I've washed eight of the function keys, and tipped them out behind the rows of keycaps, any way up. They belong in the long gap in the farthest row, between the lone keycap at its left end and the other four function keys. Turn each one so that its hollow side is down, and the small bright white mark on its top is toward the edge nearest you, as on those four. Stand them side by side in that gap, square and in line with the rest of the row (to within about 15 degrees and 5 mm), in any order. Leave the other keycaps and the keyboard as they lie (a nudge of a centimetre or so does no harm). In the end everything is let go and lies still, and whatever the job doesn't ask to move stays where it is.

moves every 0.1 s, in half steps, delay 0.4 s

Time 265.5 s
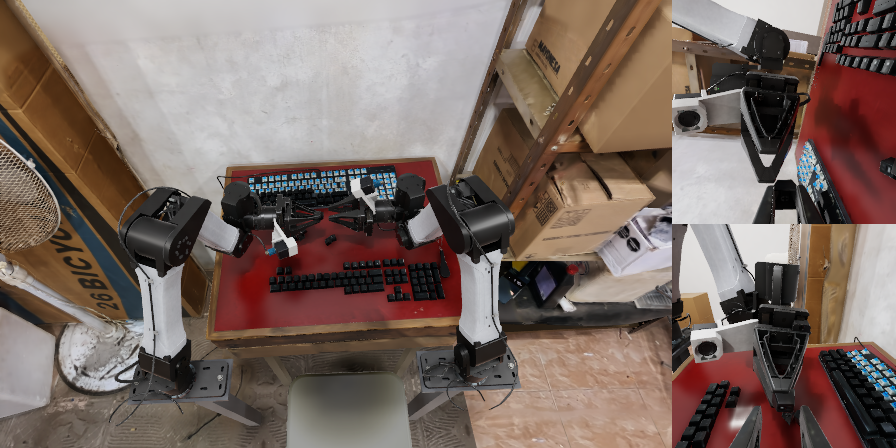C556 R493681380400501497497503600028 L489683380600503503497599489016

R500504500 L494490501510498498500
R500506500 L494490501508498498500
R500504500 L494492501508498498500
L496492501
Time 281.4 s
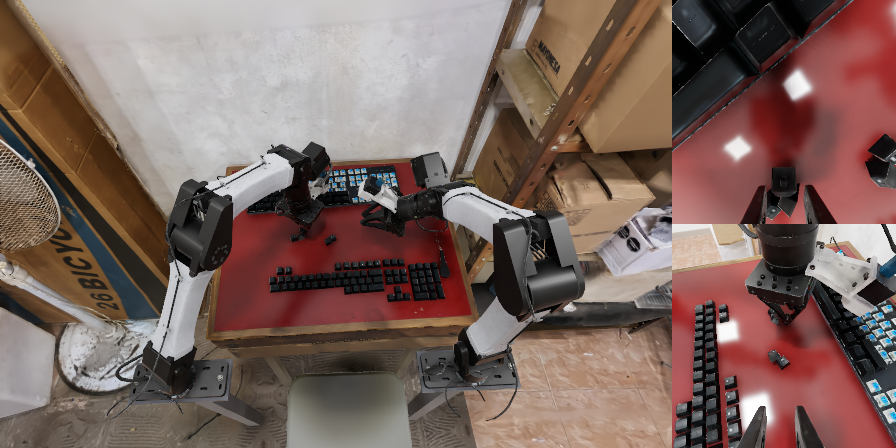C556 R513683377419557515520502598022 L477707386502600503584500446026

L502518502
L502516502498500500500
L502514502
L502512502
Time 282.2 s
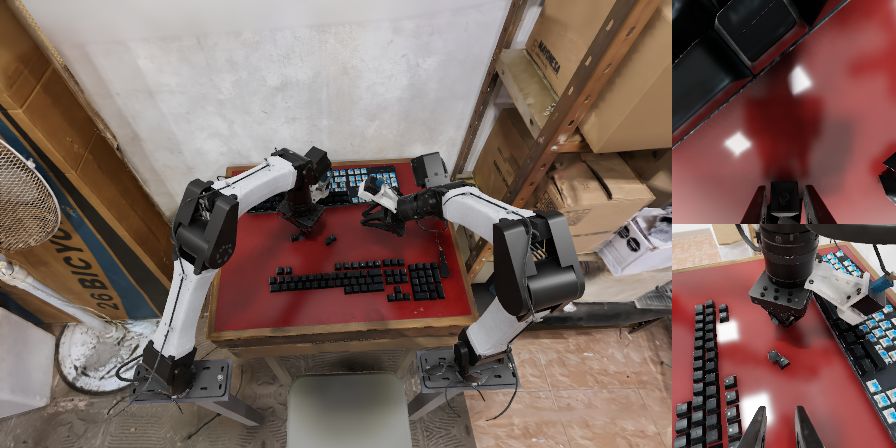C556 R513683377419557515520502598022 L477710386500600500584500446026

L503504504
L505504503
L502504502
hold
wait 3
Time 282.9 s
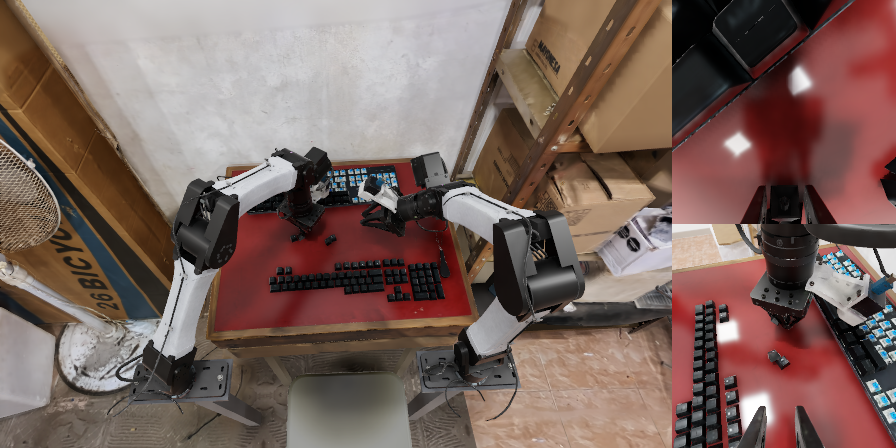C556 R513683377419557515520502598022 L477711387501600501585500447026

L499502496
L499502496
L499502496498500500495
L499502496498500500495
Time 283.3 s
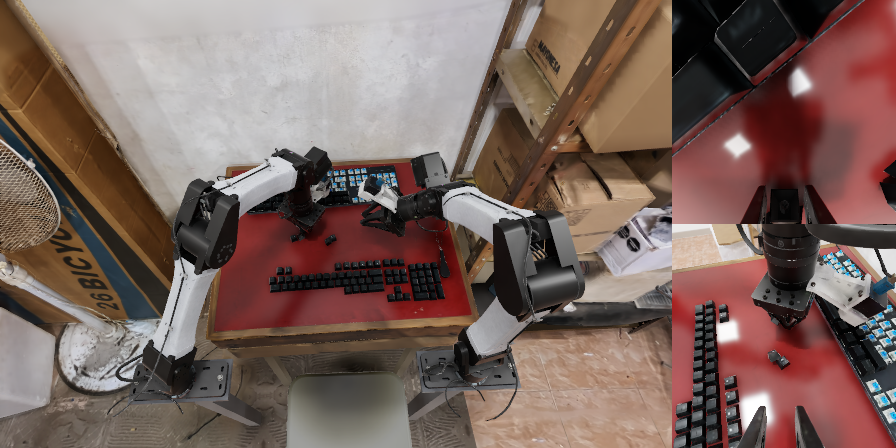C556 R513683377419557515520502598022 L477711387501600502585500447026

L497502496498500500494
L497502496498500502494
L497502496498500502494
L498502498498500502494
L498500498498500500494
L498502498498500500494
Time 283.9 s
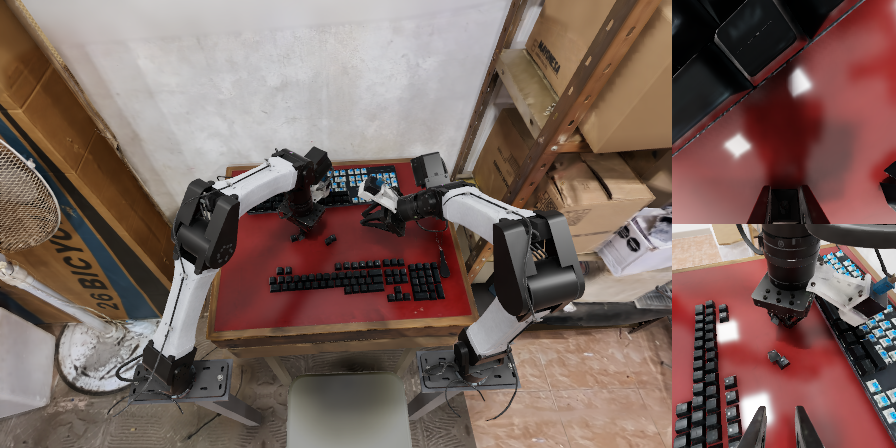C556 R513683377419557515520502598022 L477711387501600502585500447018

L500500498498500500495
L500502498498500500507
R494490511534486495505 L500476498502500498500
R486480521568470492505 L500452498507500494500
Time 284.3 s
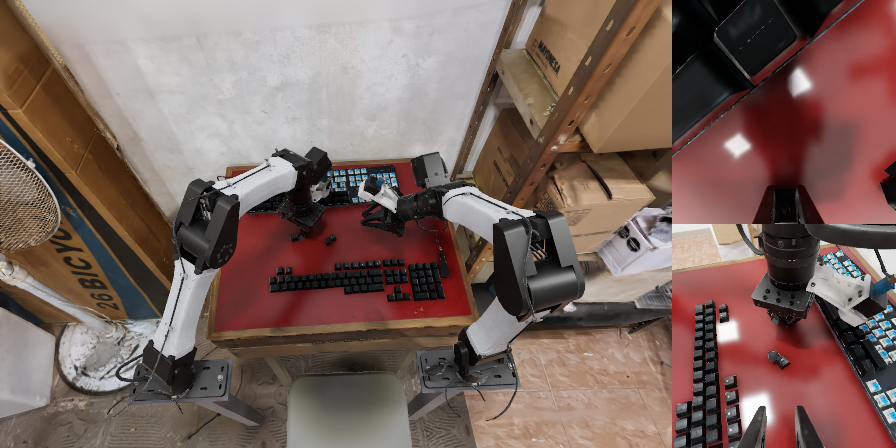C556 R513683377419557515520502598022 L477711387501600501585500447015

R474470522608454490500 L500438500511500494500
R465462519634442487500 L501424504514500491500
R453460512650438483500 L511412494505466483500
R448452515658440484500 L521408483492430473500
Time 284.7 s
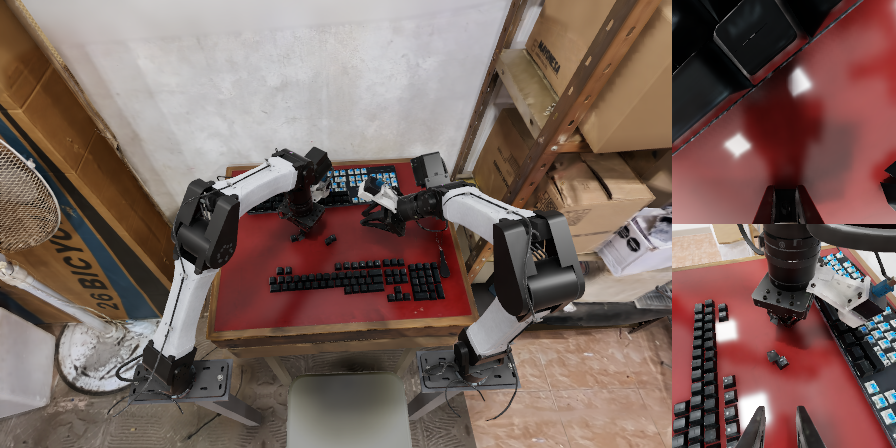C556 R513681379419556519513486598026 L477711386500600500585500447015

R444456514656446484500 L527410480481398465500
R442456514654454484500 L532406487473378461500
R440478508620464487500 L533402491467368460500
R442500504586474490500 L534400495461362461500
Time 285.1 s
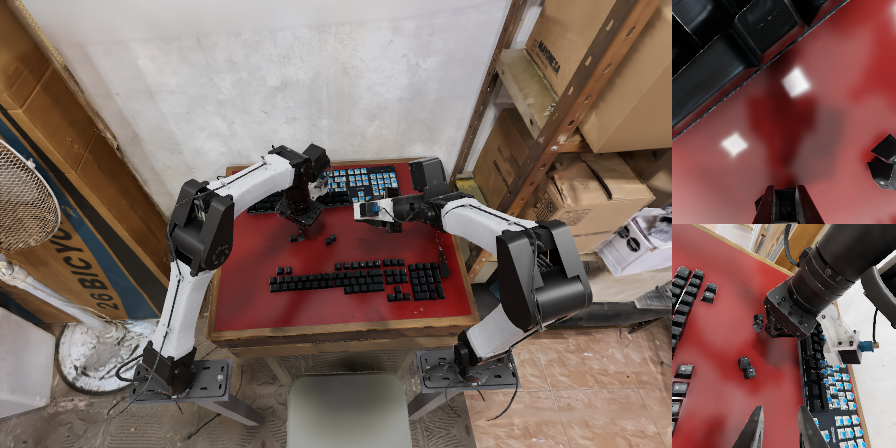C556 R508678378416547526487435575026 L477705384504600500590497456016

R449514509550482494500 L535402491453362463500
R455524511525488495500 L536406488448362466500
R468518513514494497500 L534408489444370469500
R475506515512496498500 L531412490441378471500
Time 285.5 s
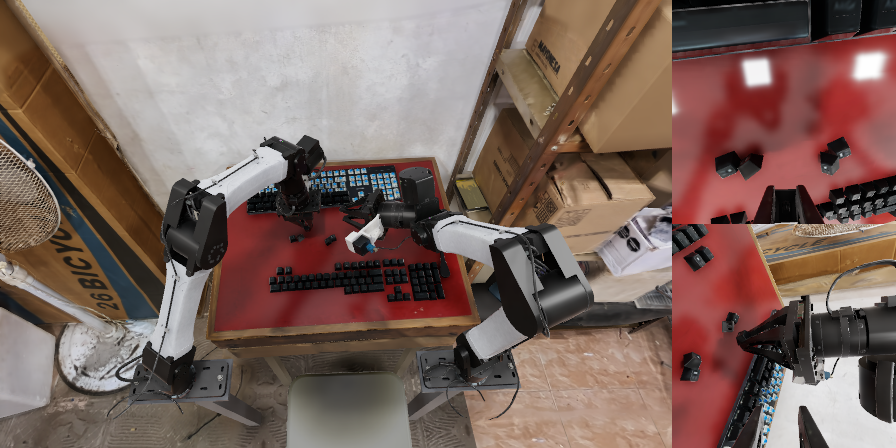C556 R499675377411534530471407522026 L481699382520597490597481517016

R481494516510498500500 L523422491450400476500
R485494515510500500500 L515434493457422480500
R488498511508500500500 L511444494472446483500
R490502510506500499500 L509450496483462485500
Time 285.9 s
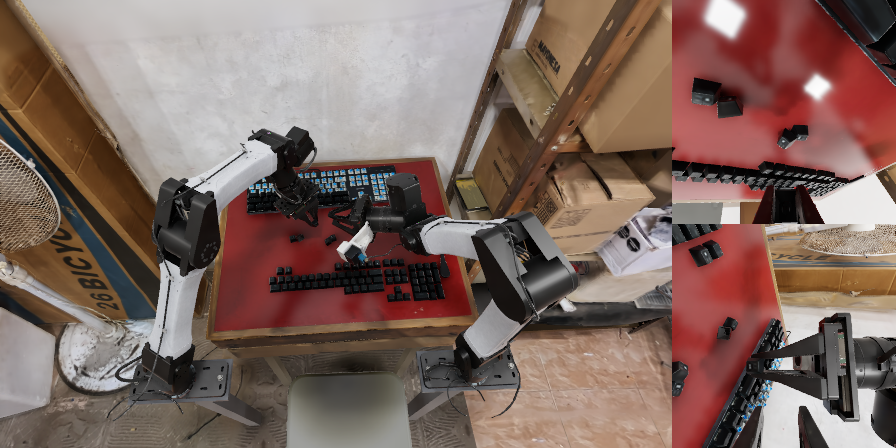C556 R494679376410535528468406514026 L486692381539590484563486576016

R490502510 L506452499491474488500
R490502510 L507452503500484488500
R491502508 L505454505504490489500
R495500505 L503456505506494491500
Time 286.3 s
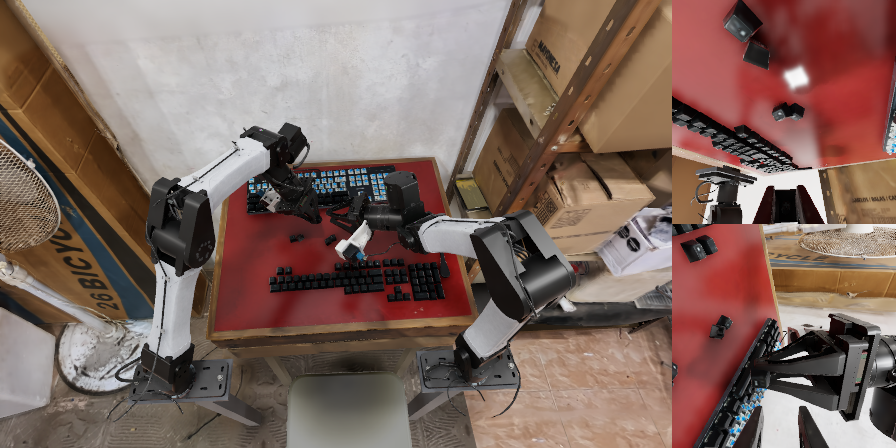C556 R493678377410534528468406511026 L487689379548585480535502594016

R499498504 L503456505508496490500
L501456506508496490500
L503460504509498492500
L500476502507498494500
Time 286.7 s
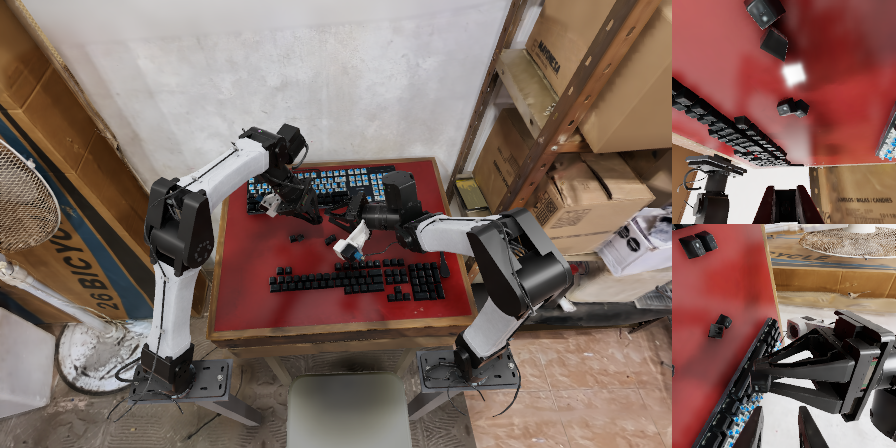C556 R492679378410534529467406510026 L487688379550584479529506596016

L502494500
L500506500
L500508502
L500506502
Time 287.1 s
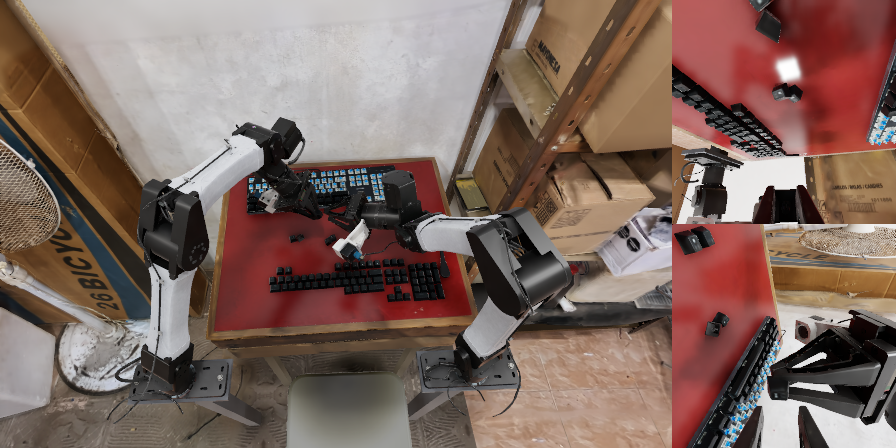C556 R492678378410534529467406509026 L487682380554583484528501596016

L500506500
L500506500
L500506500
L500506500
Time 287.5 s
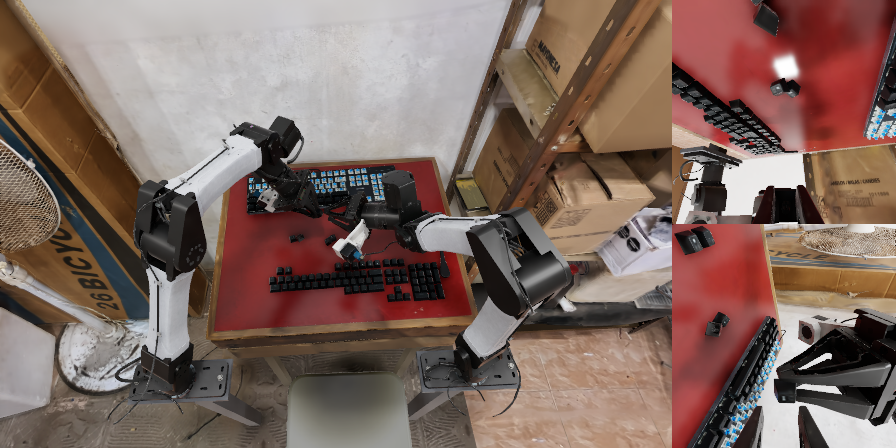C556 R492678378410534529467406509026 L488682380554582485527500596016

L500506500
L500506500
R492502502 L500506500
R485504505500498500500 L500506500
R483502506 L500506500
R486500503 L500506500
R488498502 L500506500
R488498502502498500500 L500506500
R486500503 L500504500
R486500503
R492502500
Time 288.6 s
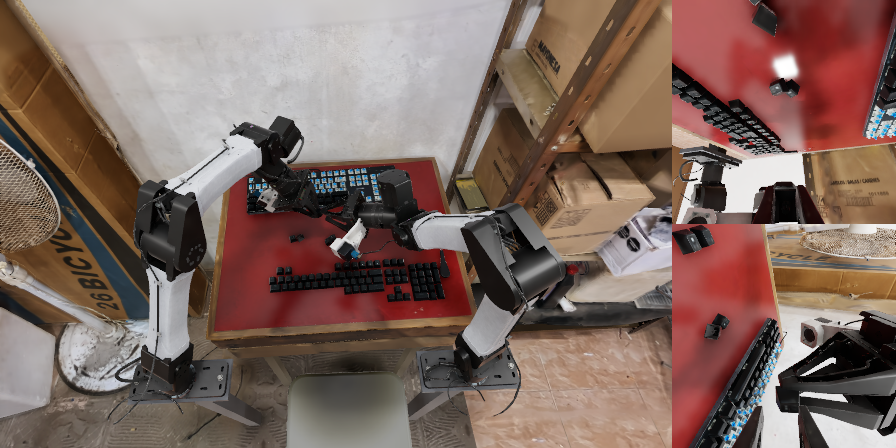C556 R490679379410534528467406509026 L488682380554583484527500596016

R494502499
R496500499
R496500499
R496500499
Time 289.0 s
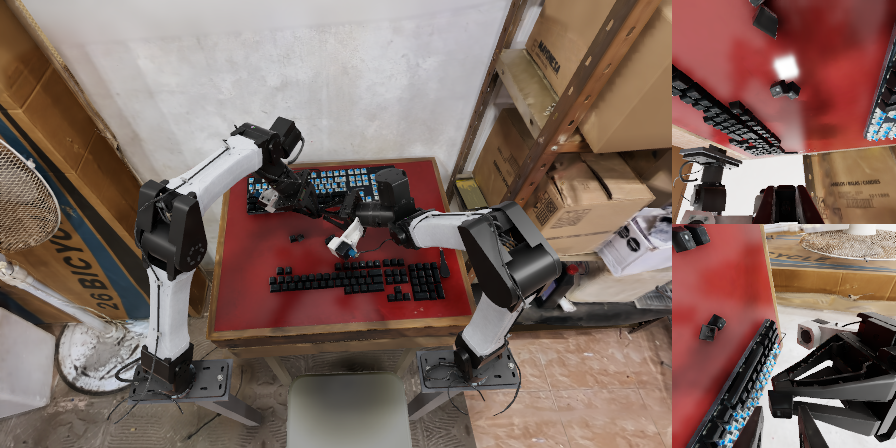C556 R489679380410534527467406509026 L488683380554583484527501596016

R496498499
hold
hold
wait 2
R500498500500498502495
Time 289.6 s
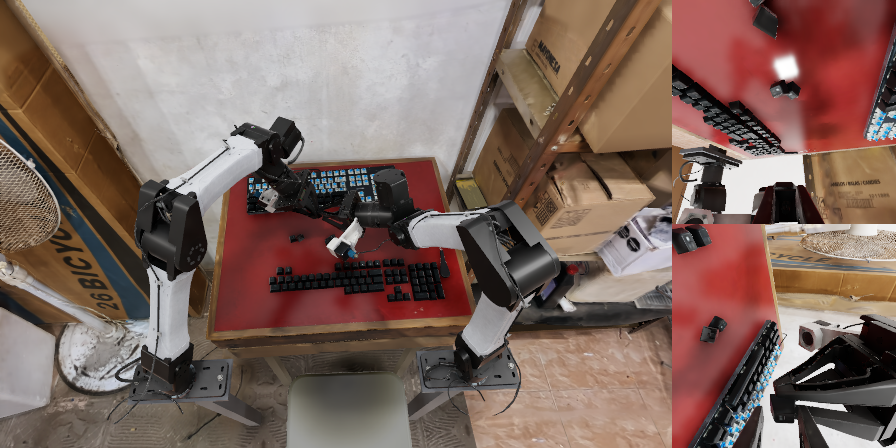C556 R488680380410535527467406509026 L488683380554583484527501596016

R500500500500498502495
R500500500500498500494
R500500498498498500494
R502500498498498500494
R502502498498498500494
R502500498498498500494
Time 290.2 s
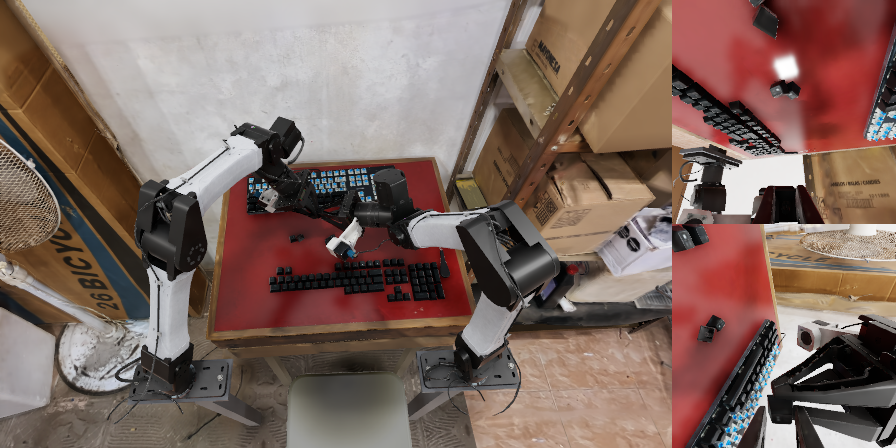C556 R488679380410534527467406508021 L488683380554583484527501596016

R500498498500498500495
R499498496500498500495
R499498496500498500495
R500498498500498502507 L500500500500500500514
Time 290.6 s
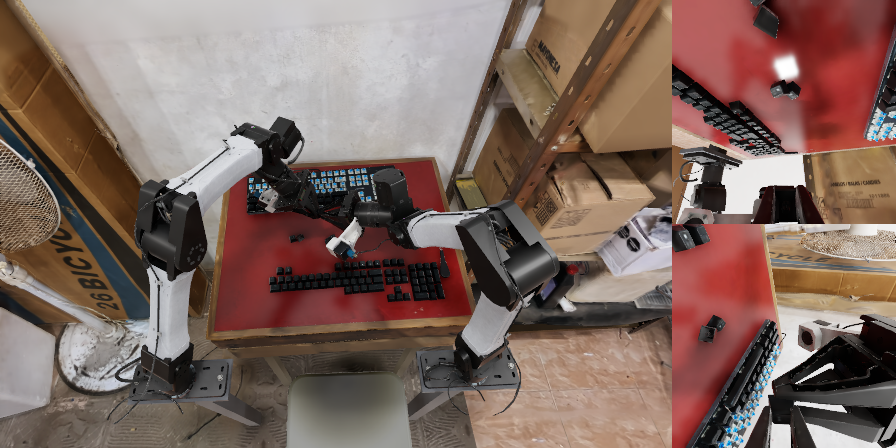C556 R488680380410534527467406508014 L488683380554583484527501596016

L500500500500500500510
L500500500500500500505
hold
hold
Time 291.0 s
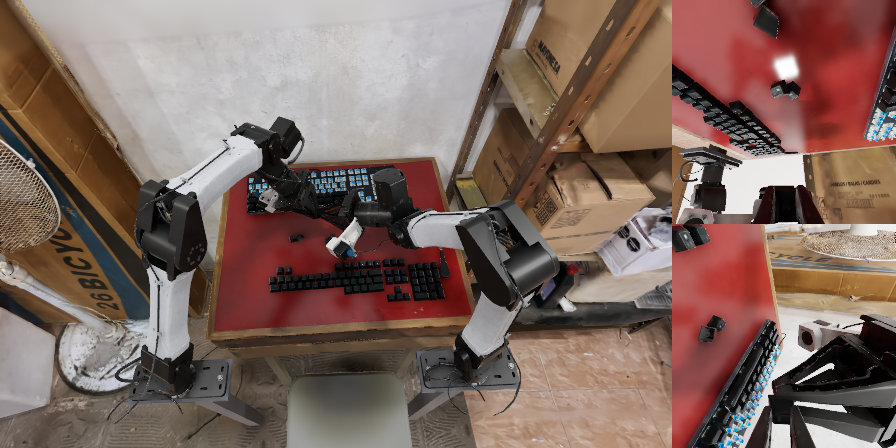C556 R488680380410534527467406509014 L487683380554583484527501596020

hold
R518496498502506500500 L491484504502498500500
R537490492502510500500 L479468506505496497500
R548510478471520490500 L465464509524512497500
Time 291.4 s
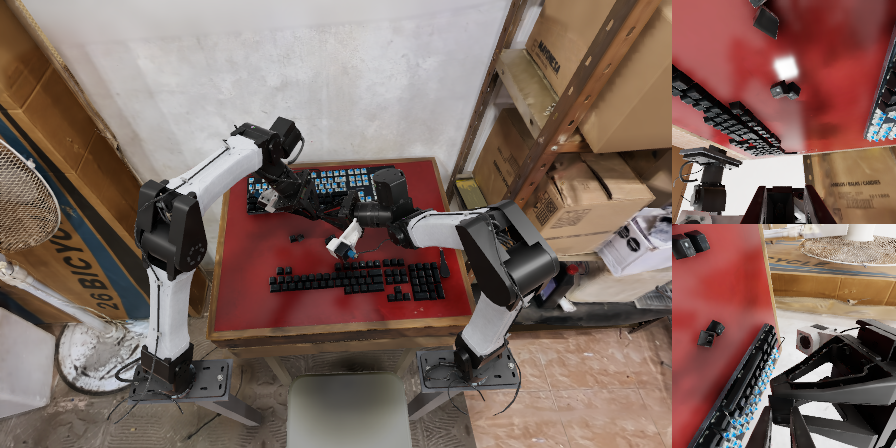C556 R488679379409534525467406508014 L487683380554583484527501596026

R551528469445530481500 L453460510542528497500
R539542459414544471500 L431458494566550503500
R535558452394554461500 L417458484585568505500
R526558446390564451500 L405462485601588514500
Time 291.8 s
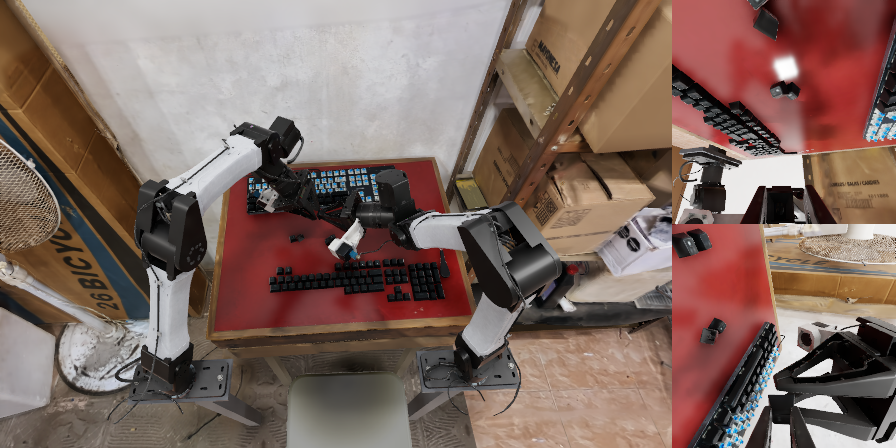C556 R492678378411536528467407513014 L485682381554583486529498596026

R527558441390572443500 L403466498612602520500
R532566436396580432500 L404474499610606528500
R540578435402584422500 L403480496605604535500
R542592434417586415500 L402482490599602543500
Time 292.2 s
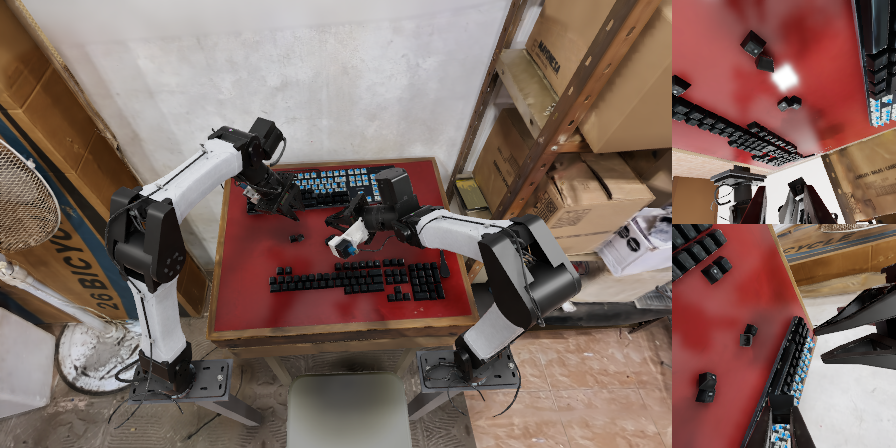C556 R493682373424560525461427557014 L472679376548588498558470576026

R546594435430586410500 L402480490594600548500
R538584445452572418500 L403480487587596554500
R528572459469560429500 L405482487581592557500
R536562468481542447500 L418486486568576551500
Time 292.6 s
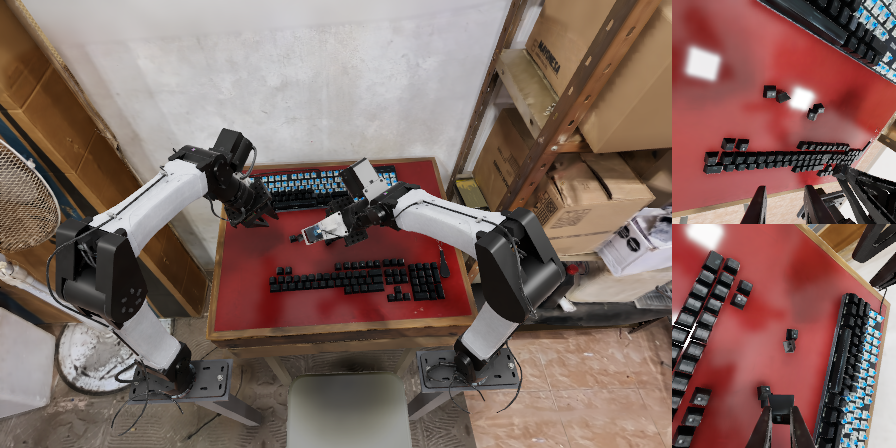C556 R490689367453587514471469591014 L456678370538591516588459522026

R540550475486526460500 L430486488556560544500
R541536481490516471500 L451486498541542532500
R532524489494510479500 L466486503532530524500
R525514491495506485500 L479486508526518515500
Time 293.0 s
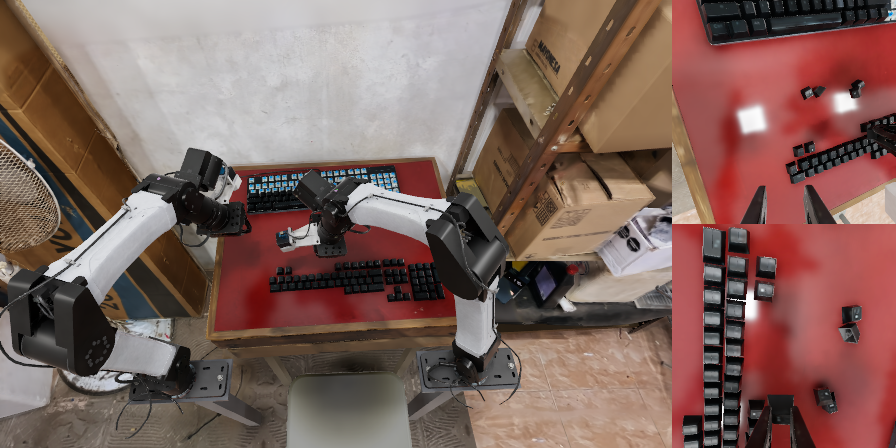C556 R488699362480598508487490599014 L443678365528591531595478477026

R521508492497504486500 L486488509520512508500
R519506492498504488500 L492488510517506505500
R519506492498504488500 L495486513515504501500
R520508490496502489500 L497486513515502501500
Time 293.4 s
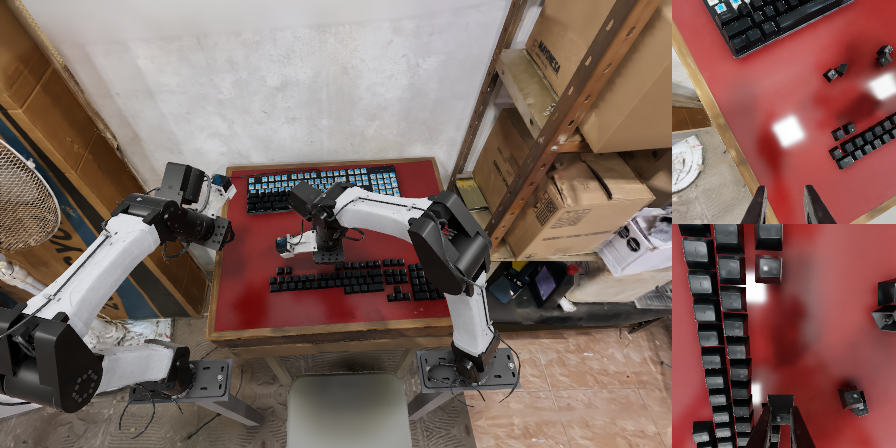C556 R491703361488599505492494599014 L437678362522590538591495458026

R520508490496502489500 L498486511514502499500
R516506490496502491500 L498486511514500499500
R511504494498502492500 L498486511512500498500
R505502497 L498490509508500498500
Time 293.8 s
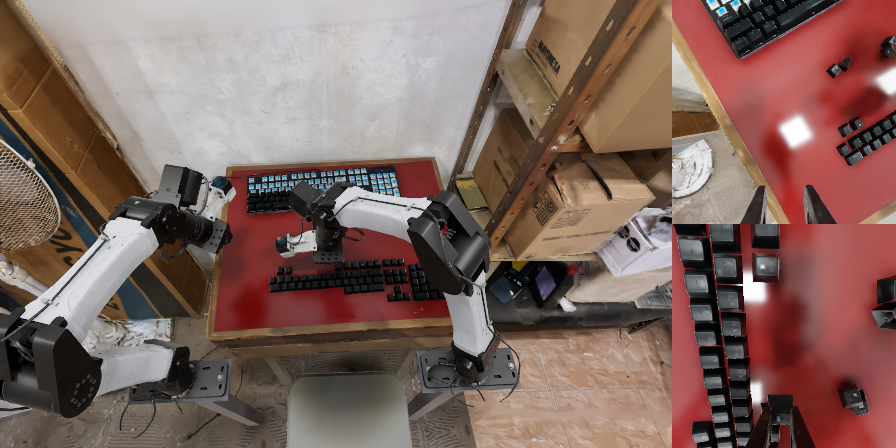C556 R491703361489599506492494600014 L436678362521590538590497456026

L499496506
hold
hold
hold
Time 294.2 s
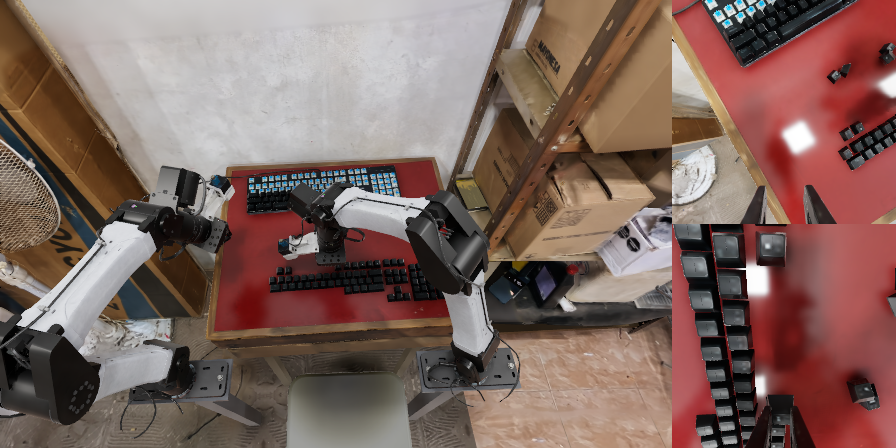C556 R493704360494600504493495600014 L435676364522588543590499456026

hold
R500508498498498498500
R502518498495496497500
R502520498495496497500
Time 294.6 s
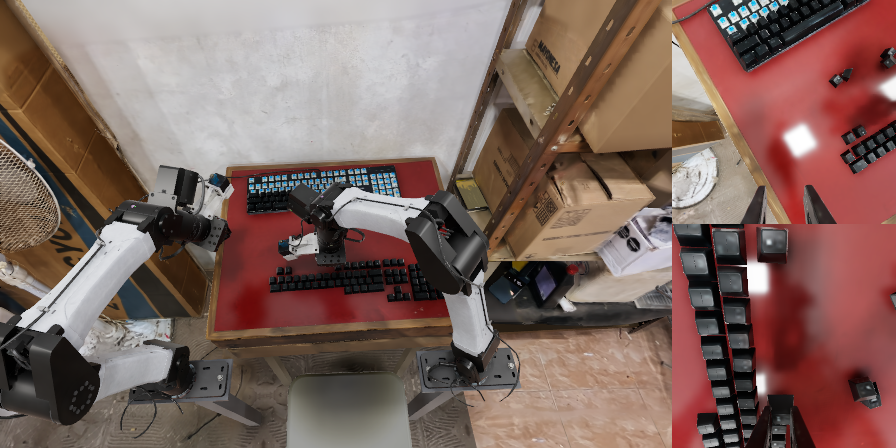C556 R493704360494600504493496600014 L435676364522587544590500456026

R502516498
R500510498
R500510500498496498500
R502514500
R502516498497498496500
R504514497
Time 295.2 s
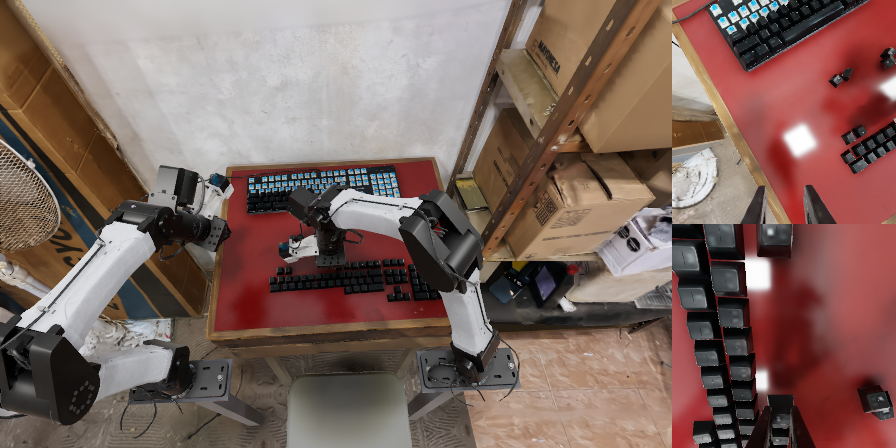C556 R494707360496600502493497600014 L435676364522587544590500456026

R504514499498498498500
R502512500
R502510500
R502506500
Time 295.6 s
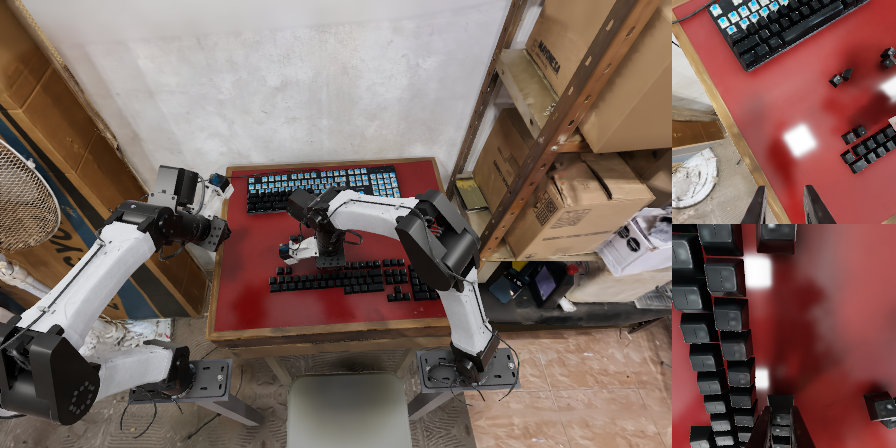C556 R494709359498600501493499600014 L435676364522587544590500456026

hold
hold
hold
hold
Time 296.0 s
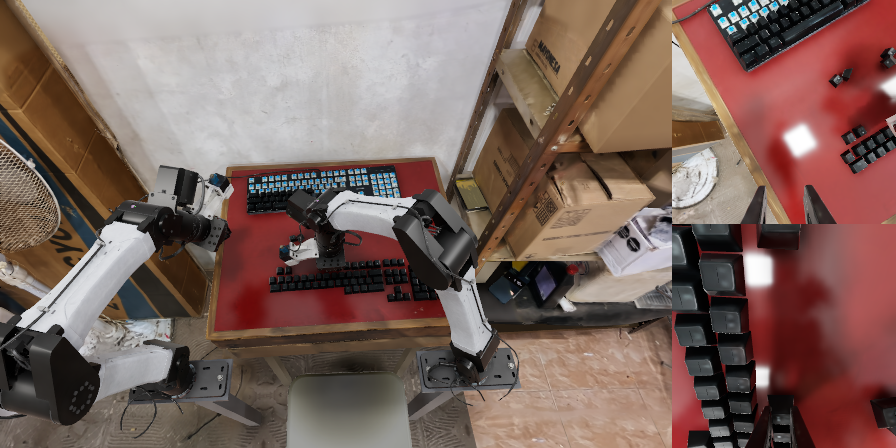C556 R494710359499600500493499600014 L435676364522587544590500456026

hold
R504504497
R504502497
R502502498
R502502498
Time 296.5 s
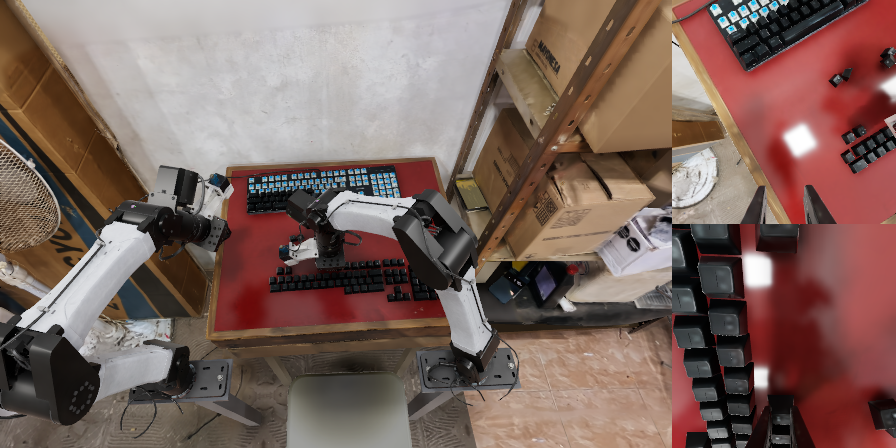C556 R494710360498600501492499600014 L435676364522587544590500456026

R502502498
R502502498498500498514
R502502498498500498507
hold
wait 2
